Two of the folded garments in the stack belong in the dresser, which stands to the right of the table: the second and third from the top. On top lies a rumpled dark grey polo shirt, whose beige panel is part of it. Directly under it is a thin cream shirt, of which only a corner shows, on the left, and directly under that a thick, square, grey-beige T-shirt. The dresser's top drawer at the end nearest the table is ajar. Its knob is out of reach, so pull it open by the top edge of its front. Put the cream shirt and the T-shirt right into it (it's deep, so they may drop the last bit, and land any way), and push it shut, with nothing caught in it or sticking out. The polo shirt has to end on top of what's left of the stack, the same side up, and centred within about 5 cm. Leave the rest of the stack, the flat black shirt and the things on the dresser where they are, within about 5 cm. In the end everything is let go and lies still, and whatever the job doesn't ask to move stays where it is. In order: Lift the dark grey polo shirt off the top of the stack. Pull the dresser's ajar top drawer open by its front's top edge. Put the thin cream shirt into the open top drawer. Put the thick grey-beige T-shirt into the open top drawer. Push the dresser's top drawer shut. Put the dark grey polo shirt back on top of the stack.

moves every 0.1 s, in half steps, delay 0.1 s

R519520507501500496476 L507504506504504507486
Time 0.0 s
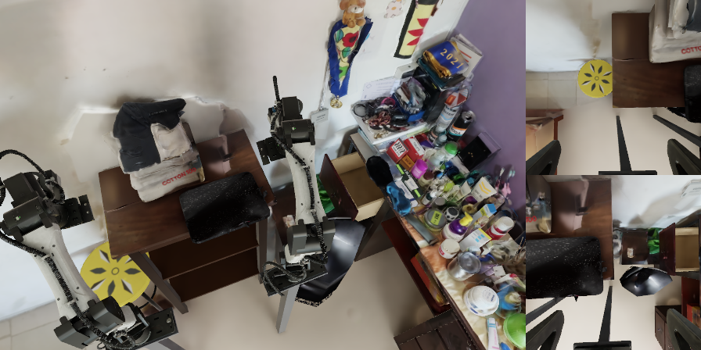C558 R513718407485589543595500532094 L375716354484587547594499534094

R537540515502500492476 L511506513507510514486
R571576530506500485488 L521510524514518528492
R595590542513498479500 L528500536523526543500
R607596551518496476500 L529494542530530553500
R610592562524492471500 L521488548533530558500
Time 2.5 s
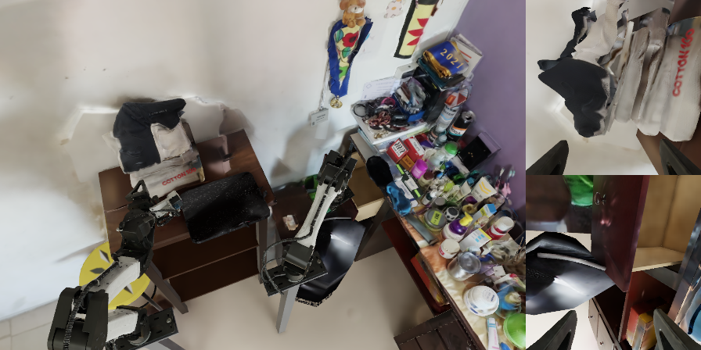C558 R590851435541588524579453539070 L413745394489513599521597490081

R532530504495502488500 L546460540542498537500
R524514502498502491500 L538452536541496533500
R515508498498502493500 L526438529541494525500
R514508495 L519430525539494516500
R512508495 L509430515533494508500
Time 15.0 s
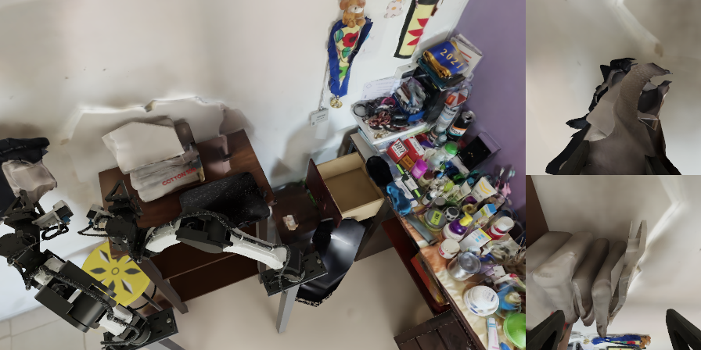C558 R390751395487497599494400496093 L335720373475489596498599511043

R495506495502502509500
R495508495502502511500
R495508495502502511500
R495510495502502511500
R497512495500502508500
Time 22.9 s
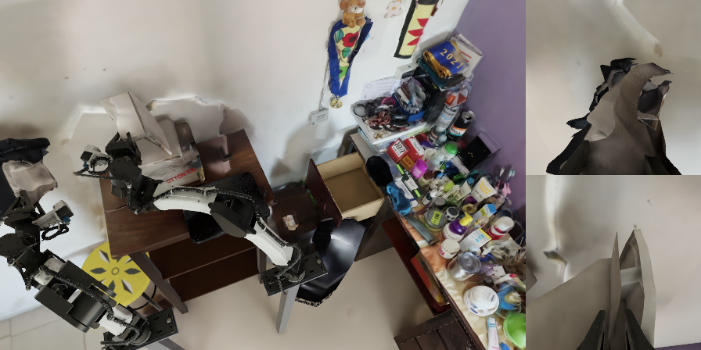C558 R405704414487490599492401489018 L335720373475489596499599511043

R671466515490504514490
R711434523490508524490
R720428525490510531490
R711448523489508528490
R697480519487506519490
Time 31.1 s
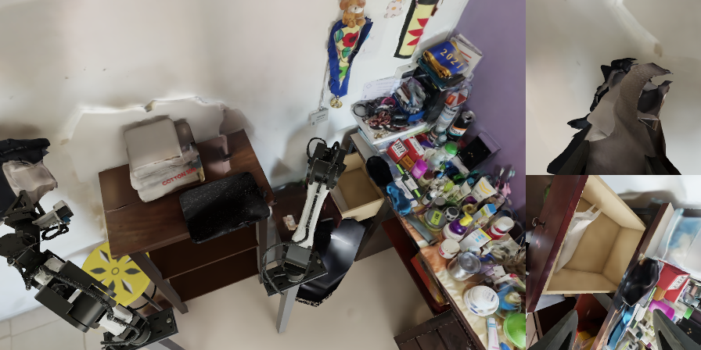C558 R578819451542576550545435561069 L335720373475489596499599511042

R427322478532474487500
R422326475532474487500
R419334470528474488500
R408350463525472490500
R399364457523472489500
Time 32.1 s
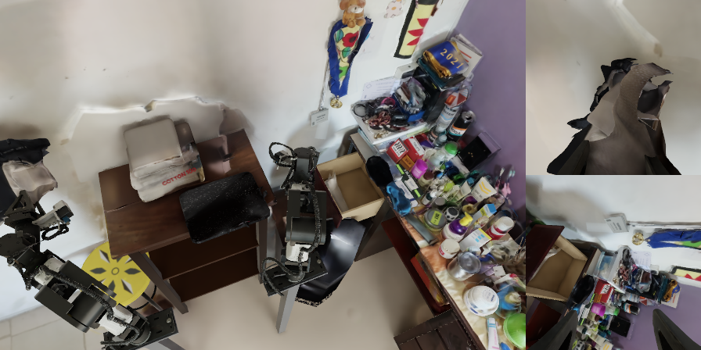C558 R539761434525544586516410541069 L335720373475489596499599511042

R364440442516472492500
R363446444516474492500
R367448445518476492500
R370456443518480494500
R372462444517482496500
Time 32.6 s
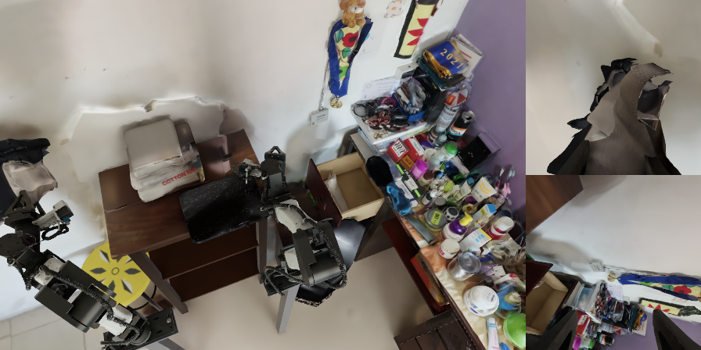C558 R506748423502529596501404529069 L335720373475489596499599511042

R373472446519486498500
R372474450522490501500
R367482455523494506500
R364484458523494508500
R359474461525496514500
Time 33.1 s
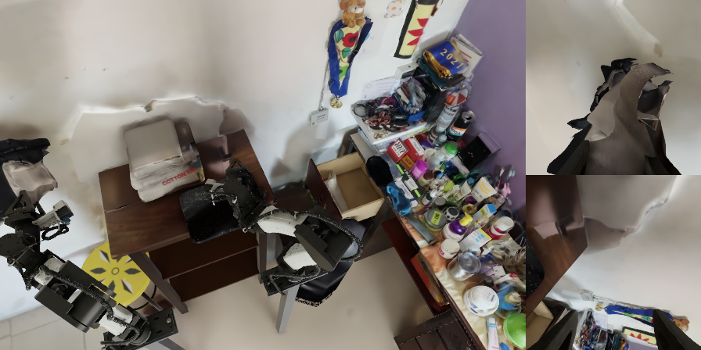C558 R475751410485523596488403522069 L335720373475489596499599511042

R352460464528496521500
R349462469529494524500
R352470472527494523500
R357484486526494521500
R359490494524494520500
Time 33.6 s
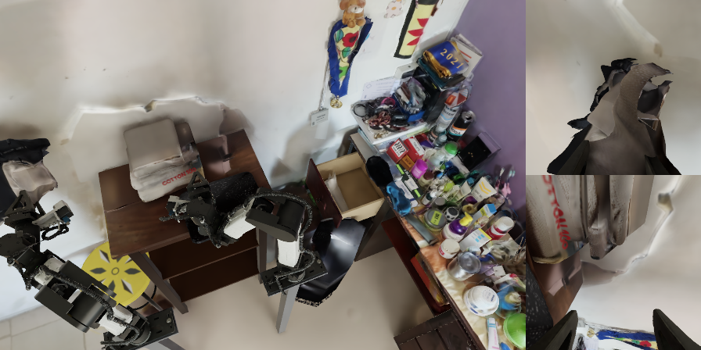C558 R443753403474510596490401508069 L335720373475489596499599511042

R375496504520494519500
R391498506519494517500
R419496505515494514500
R435496503512494511500
R459492498508496508500
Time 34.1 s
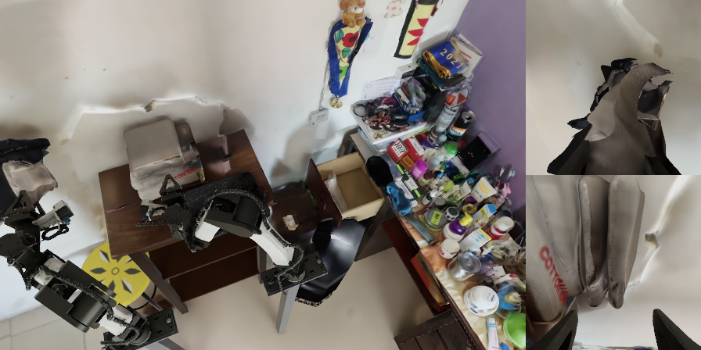C558 R424757405471500596496400498069 L335720373475489596499599511042

R472490495507496506500
R481494493503496505500
R483498494
R483500494
R483500494
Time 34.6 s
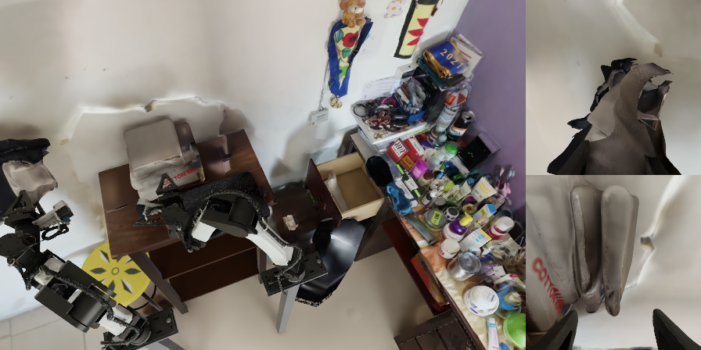C558 R422755405471497596498400497069 L335720373475489596499599511042

R487502495
R493504496
R496504499
hold
hold
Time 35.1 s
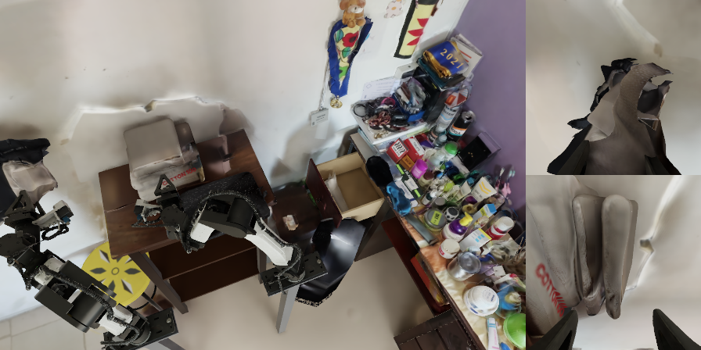C558 R421756405470497595499400496069 L335720373475489596499599511042

hold
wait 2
R494500515502500500500
R488500530504500501500
R487500544
R488498551506498499500
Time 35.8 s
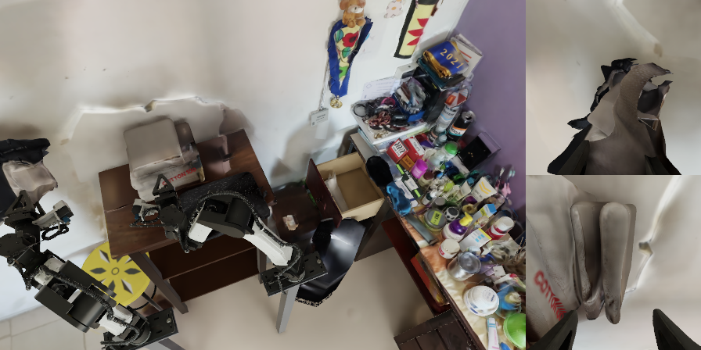C558 R418756406469495595500400495069 L335720373475489596499599511042

R493496554
R492498548506500499500
R494498532
R495498528
R498498526504498501500
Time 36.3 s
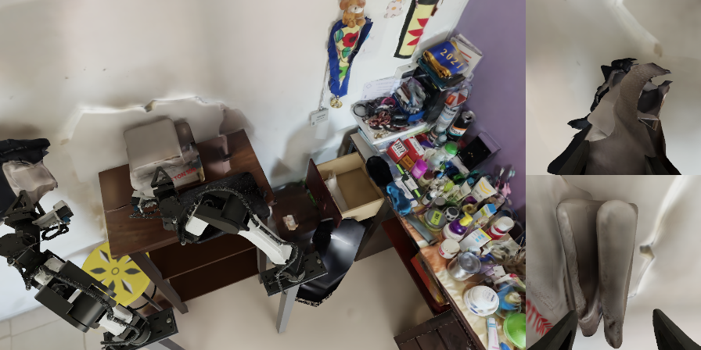C558 R416756413469493595500400493069 L335720373475489596499599511042

R497496530
R500500525
R501500523
R500498525504500499500
R499498529
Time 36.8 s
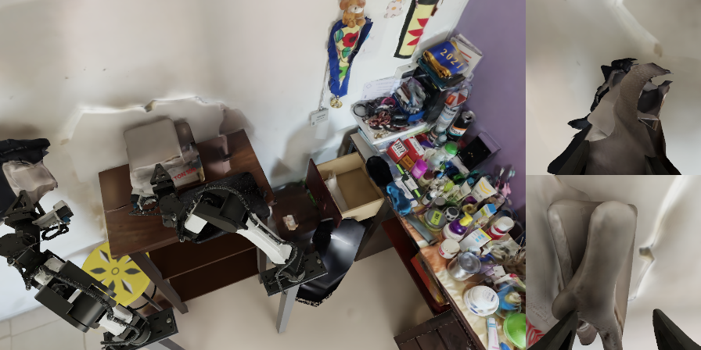C558 R415755416469491595502400491069 L335720373475489596499599511042

R500502525
R502498519
R504496517
R504496516
R504496516
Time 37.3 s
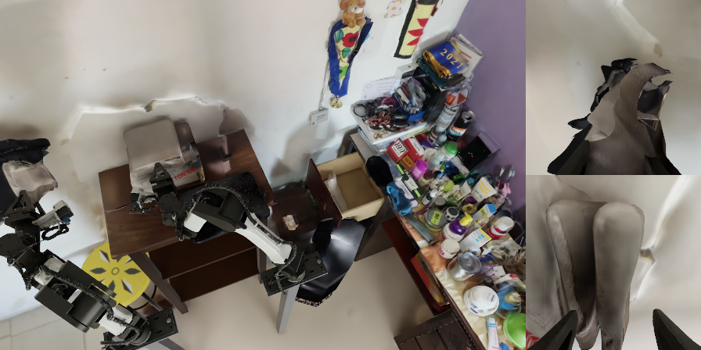C558 R415756417469491595501400490069 L335720373475489596499599511042

R504496516502500500460
R503496513502500500460
R502494509501500502460
R501492502501500502470
R500494500500500502481
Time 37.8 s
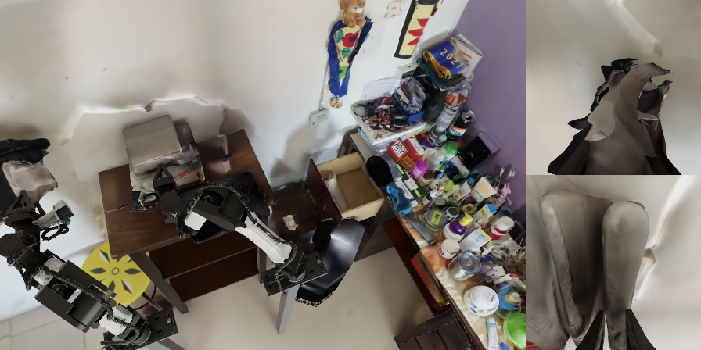C558 R415754419469488594504401489000 L335720373475489596499599511042

R500510500
R502512500497500495500
R502512500497500495500
R502510499497500495500
R502510500
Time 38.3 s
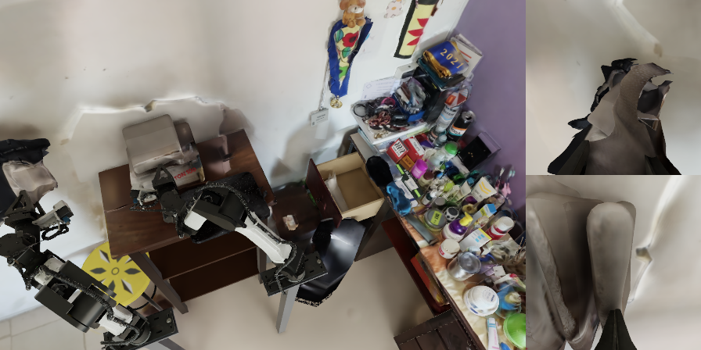C558 R415754419469488594504401489000 L335720373475489596499599511042

R502510500
R502510499
R502508499
R502508499
R502508499
R502508500
R500506500
R500504500
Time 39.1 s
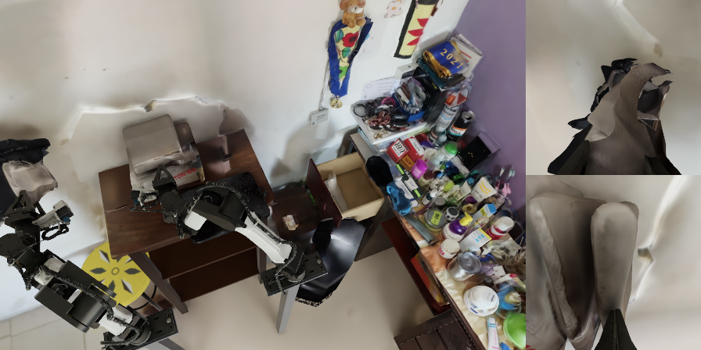C558 R415755419469489594502401489000 L335720373475489596499599511042

hold
hold
hold
hold
R502500499500502500540
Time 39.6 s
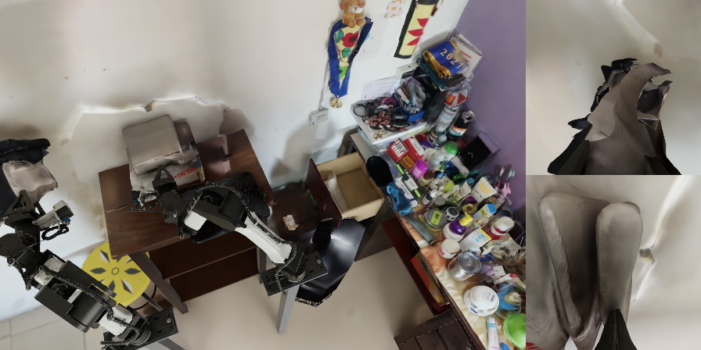C558 R415756419469490594501401490000 L335720373475489596499599511042

R503498497500502500540
R503494495501502502540
R504482493504502509521
R504476493505502512512
R504474491505502512500
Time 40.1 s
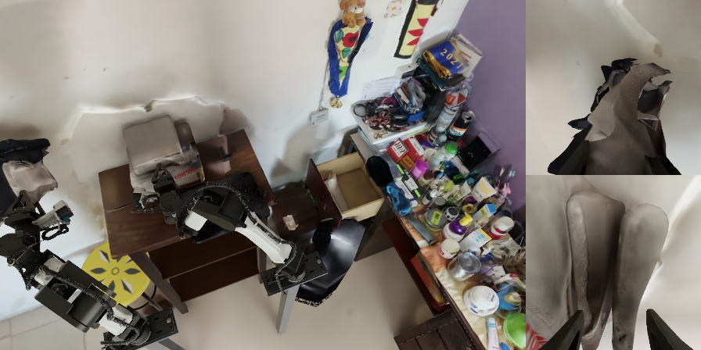C558 R415759419468494595496400492059 L335720373475489596499599511042

R500472500505502514500
R496470509505500514500
R492468517505500514500
R490466522506502516500
R487462521508500516500
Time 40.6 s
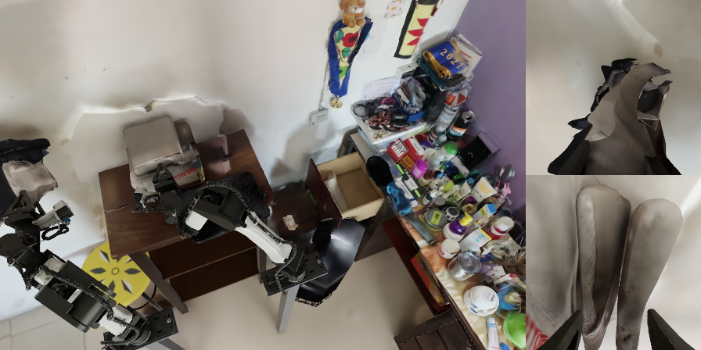C558 R416760421469495595494400493059 L335720373475489596499599511042

R485464521508500516500
R486472523507500514500
R488478526505500514500
R490486522505500512500
R491492518504500509500
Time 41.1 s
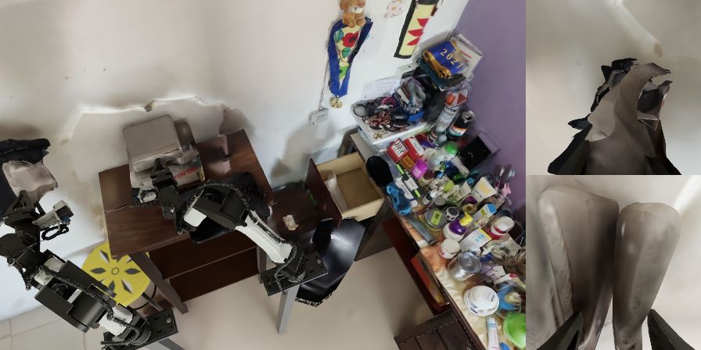C558 R414756423468493595498400491059 L335720373475489596499599511042

R492494515504500509500
R493494513504500509500
R495496513504500509500
R495496513504500509500
R496498509504500507500
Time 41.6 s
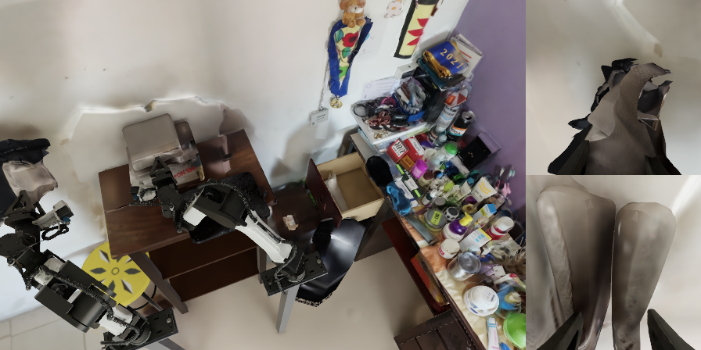C558 R413755424469491595499400491059 L335720373475489596499599511042

R497502505
R497502503
R497500503
R497500503
R497500503
R497502503
R497490505500500502500
R496478507498500501500
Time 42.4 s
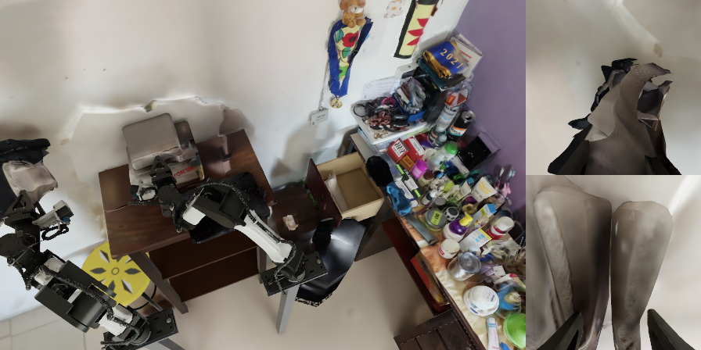C558 R413755424469491595500400490059 L335720373475489596499599511042

R495472513494500501500
R494466517492500500500
R493466521492500498500
R492466523494500501500
R496468526496500501500
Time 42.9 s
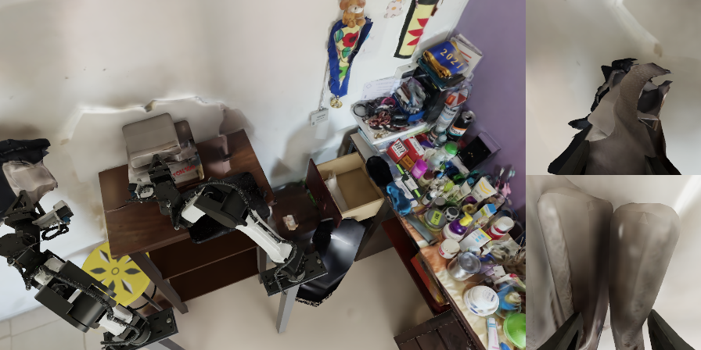C558 R412754426469495595498400494059 L335720373475489596499599511042

R497466530495500503500
R498466534495500503500
R497466538
R497464538497498503500
R497464536
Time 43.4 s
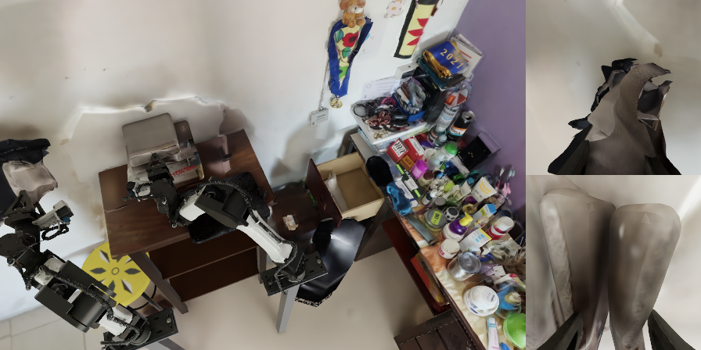C558 R411754426470499595497400498059 L335720373475489596499599511042

R497464536
R500464535501496504460
R500464535501496504460
R504468536501496504460
R503476532500496500461
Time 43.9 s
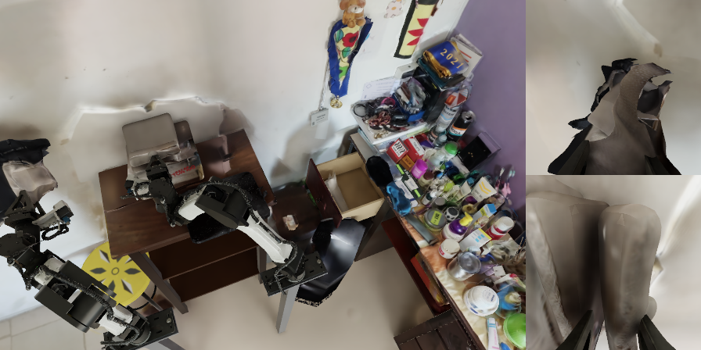C558 R411753426471498596499400498039 L335720373475489596499599511042

R505476532500496500462
R505476530500496500462
R505476530
R505476530
R505476530
R505476530
R505476530
R505476530
R505476530
R505476530
R508456516
R514438503
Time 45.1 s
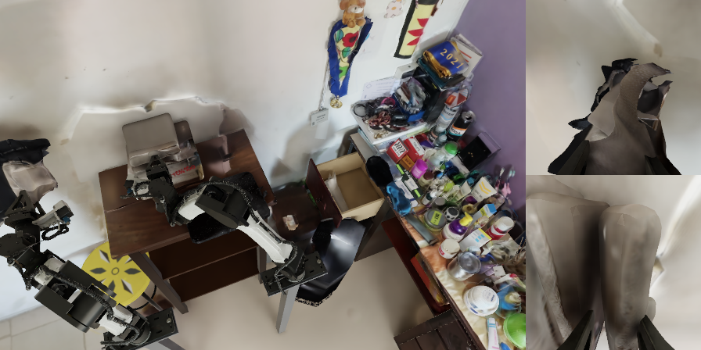C558 R411753426471499596498400499038 L335720373475489596499599511042

R518418492
R524400479501496502490
R535370467497498503490
R543344457491500504490
R536368462492502508490
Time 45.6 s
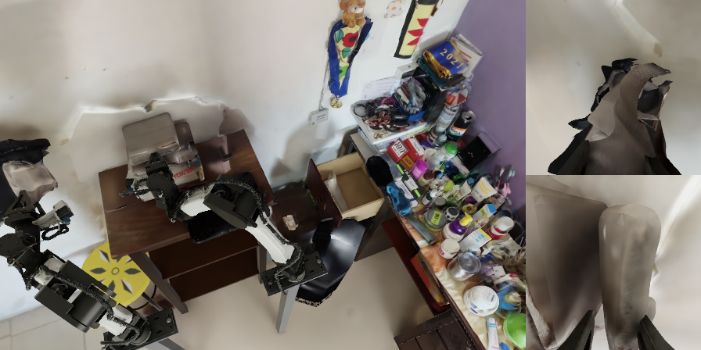C558 R414742424468507594492400504038 L335720373475489596499599511042

R540372456488502505490
R539380452482504500490
R543360443478504499490
R535366449488504507490
R544354445487504509490
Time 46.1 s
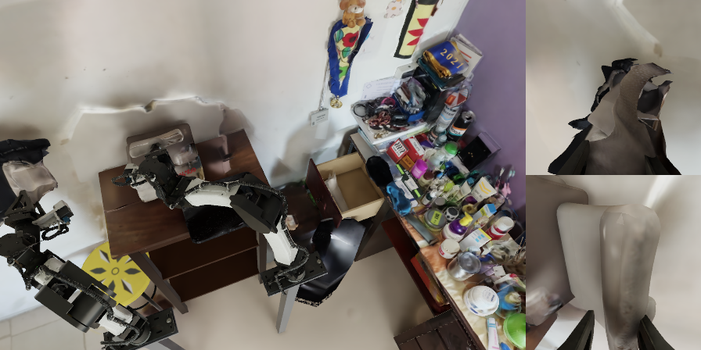C558 R419725419469521593487402518038 L335720373475489596499599511042

R537396458494504509490
R526422469498506508490
R521436474503504511490
R513434479507504514490
R511426480510504519490
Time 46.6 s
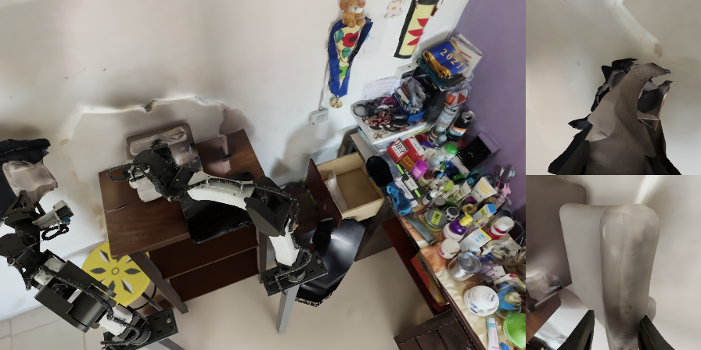C558 R423722416471531591482405526038 L335720373475489596499599511042

R507418481511504521490
R508418485513504522490
R510430494512504519490
R510456500507504514490
R501486502504502507490
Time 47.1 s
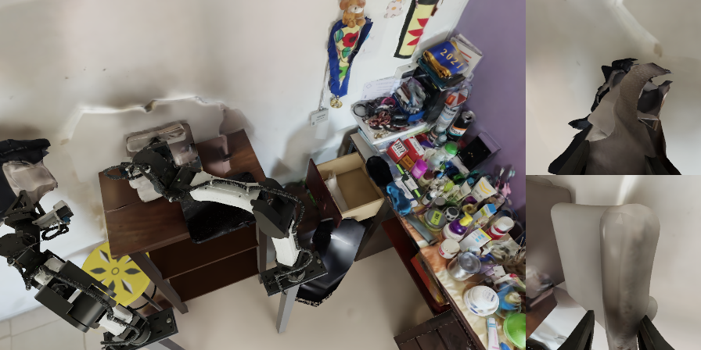C558 R424711413470523593491403522038 L335720373475489596499599511042

R493506502
R493512502
R493516502
R494518501
R496520501498498493490
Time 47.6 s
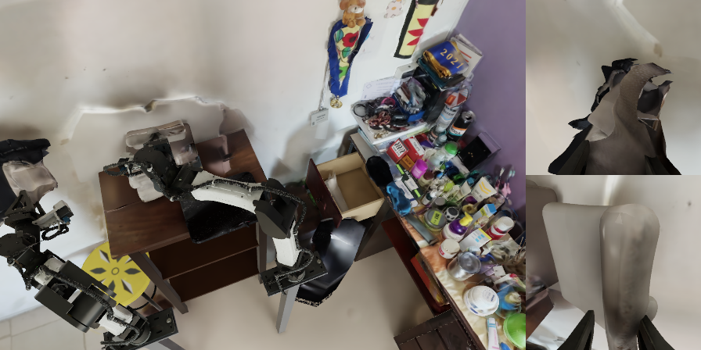C558 R424709413470521593494402520038 L335720373475489596499599511042

R496520501498498493490
R496520501498498493490
R496520501498498493490
R496520501498498493490
R496520501498498493490
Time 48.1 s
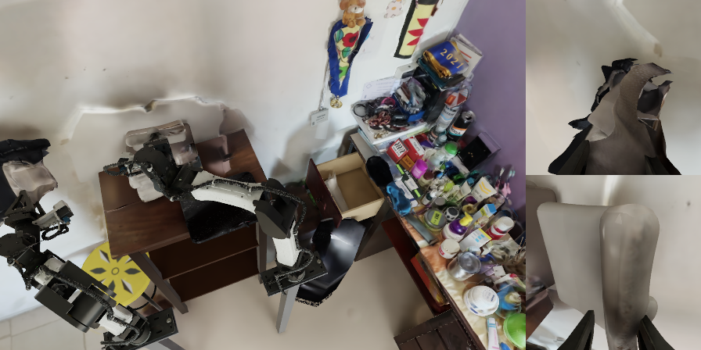C558 R424709413470521593494402520038 L335720373475489596499599511042

R496518501498498493490
R496516501498498493490
R496512501
R500508500
R500504500
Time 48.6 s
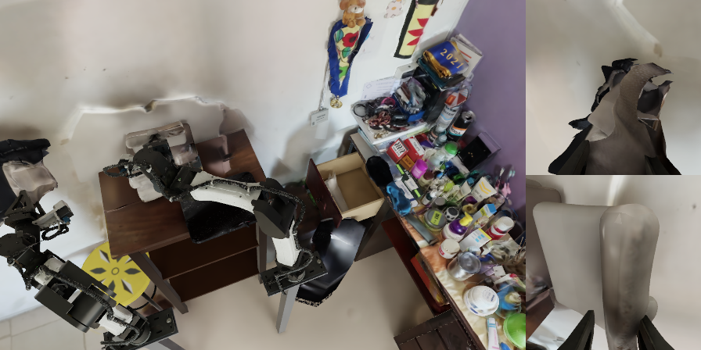C558 R423711414470522593492403521038 L335720373475489596499599511042

hold
hold
hold
hold
hold
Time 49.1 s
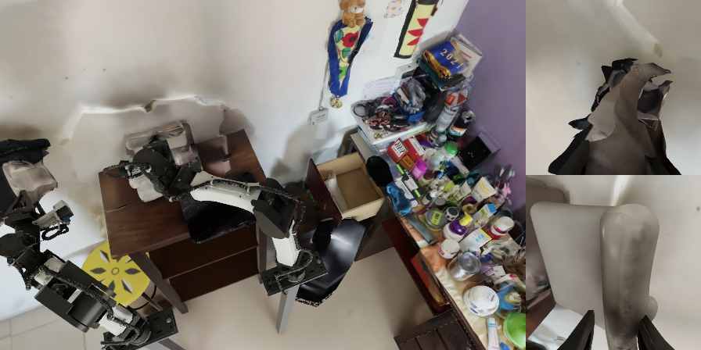C558 R423712413470523592490403521038 L335720373475489596499599511042

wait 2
R528498505500504502490
R553500509498506501490
R603504515494510501490
R651488523493514504490
R681468526493518511490 L518504511502502500490
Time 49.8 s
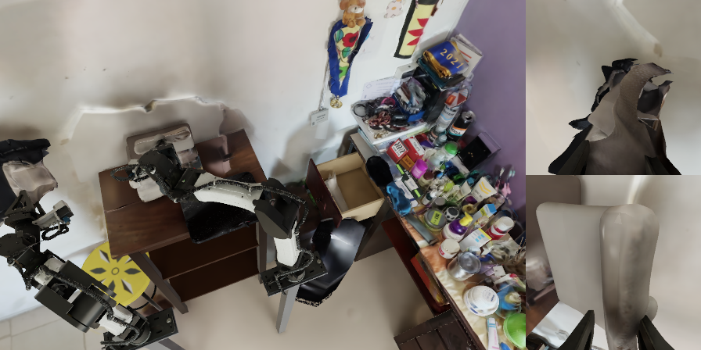C558 R434719416474530592484405526038 L335720373475489596499599511042

R682460524494518515490 L538506522
R672472520494516515490 L572512540502506500490
R663494517489514510490 L602512556501506502490
R659508516488514505490 L615502559504506507490
R657512516487512503490 L612494556508502510490
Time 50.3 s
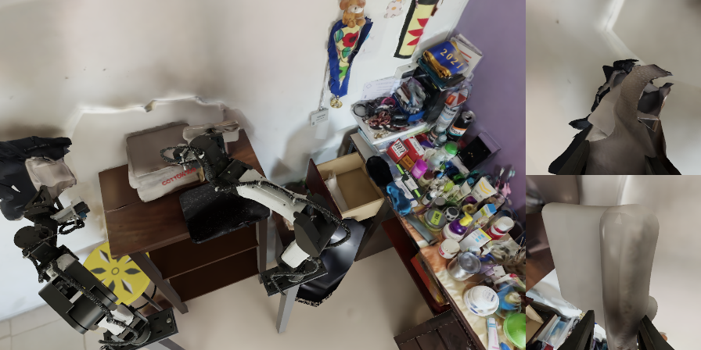C558 R470715423487533594492406532038 L351725383483492598503600509042

R650520516486514505490 L601496551508496508490
R646528519486514505490 L595498550508494508490
R634544525486518505490 L593494548510492509490
R627558527484520504490 L591490547512492509490
R619574533484524506490 L589494547513492507490
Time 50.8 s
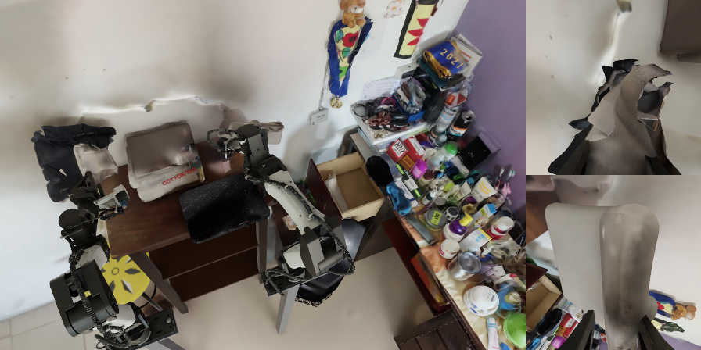C558 R503723430505543590501410543038 L377729397491492599502600508042

R616580541485528511490 L586504546511492505490
R611594550485534511490 L584514543507492504490
R607598559486538513490 L585510541509492504490
R608596562490540514490 L587500542511492505490
R612588564494544515490 L586492544516492504490
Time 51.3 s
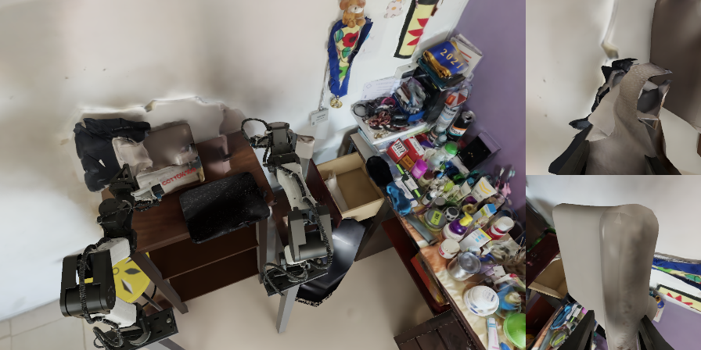C558 R528746438526560576515420558038 L400737407495496600500600504042

R614584565498546516490 L586480546518492502490
R615580569501548515490 L587470548522492501490
R616570574505548514490 L580470544522492501490
R619562579510548511490 L574476543520492501490
R622566575510548509490 L544488531519492498490
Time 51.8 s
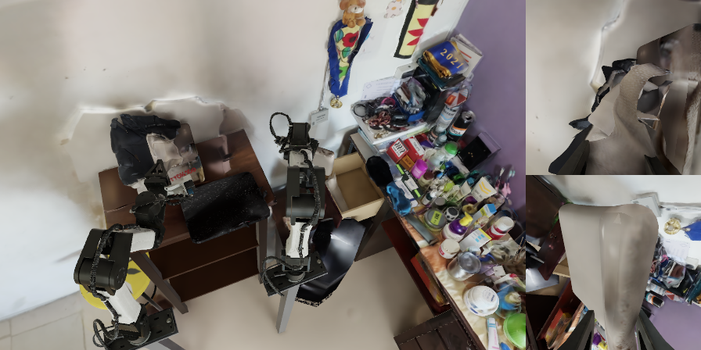C558 R551772447540572556537431562038 L422743416498495600498600505042

R623576569506548508490 L521498524517492498490
R623584563506548508490 L500506516517492498490
R622590557504548507490 L495510513517492498490
R622596550504548507490 L493512513517494498490
R622602548502548507490 L493514511515496498490
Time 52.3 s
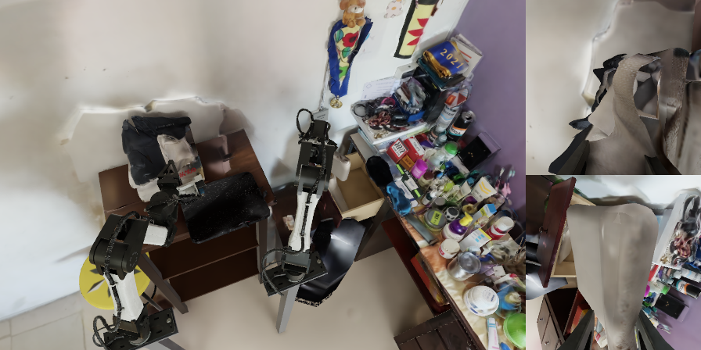C558 R573795460549577541557437552038 L425750419496493600497600507042

R618608539500546508490 L491518510511496498490
R612614530496546509490 L494522509509496498490
R591620514492538506490 L494520509507496498490
R573624504490534506490 L494518509505498497490
R546626491491524502490 L494512507
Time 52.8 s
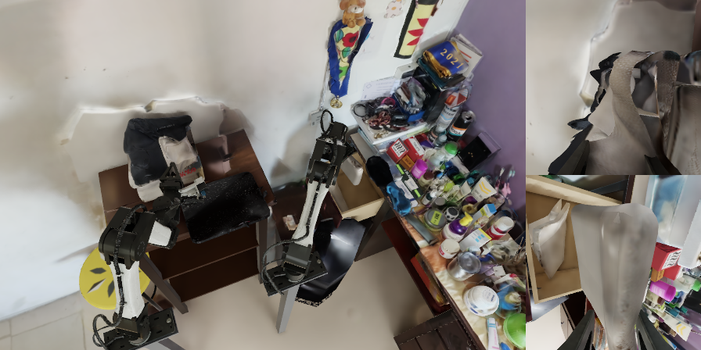C558 R594819470553580530570439537038 L425753419496488599497599512042

R529628484494518501490 L494510507
R519626482495512497490 L494510507
R523622491501510494490 L494510507
R529616501506510491490 L494510507
R532610504509510490490 L494510507
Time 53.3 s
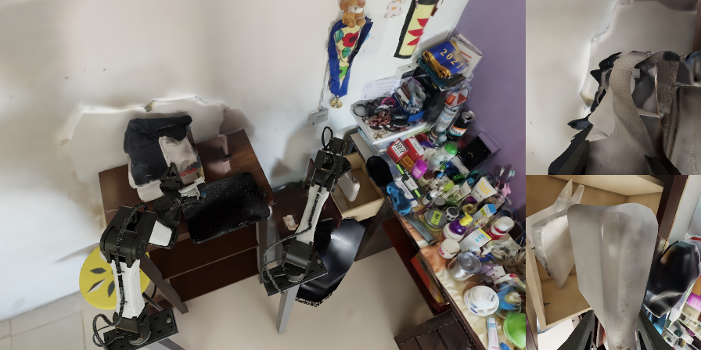C558 R595848468552582524573443538038 L425753420496488599498599512042

R532594506509510490490 L493508504
R531582501507508489490 L493506502
R527558500504508491490 L494502501
R525540498502508490490 L494500501
R518520492499506494490 L494500501
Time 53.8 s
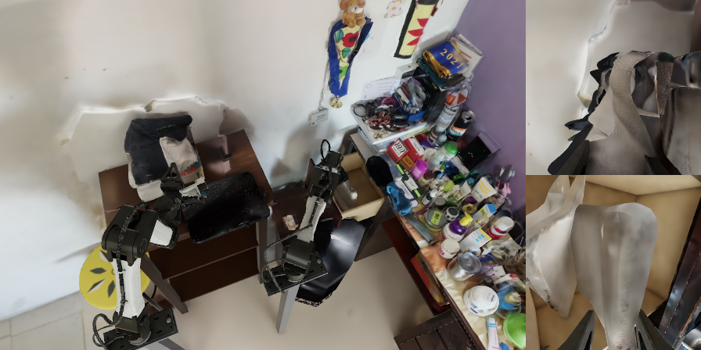C558 R597865470555579528571438533038 L425755420496488599498599512042

R514510485495506497490 L494498501
R511504480493506496490 L494498501
R513502482493506496490 L494498499
R511504482493506496490 L494498499
R511504482495506497490 L494498499
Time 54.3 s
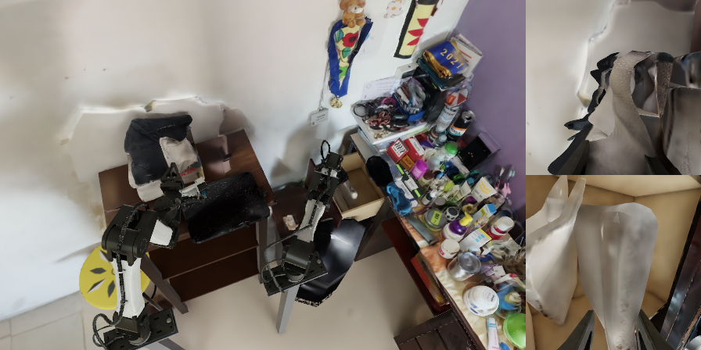C558 R598866470556578528571438533038 L425755420496488599498599512042

R511506482495506497490 L496498499
R508506485496504499490 L496498499
R503506486
R499506494
R497504497
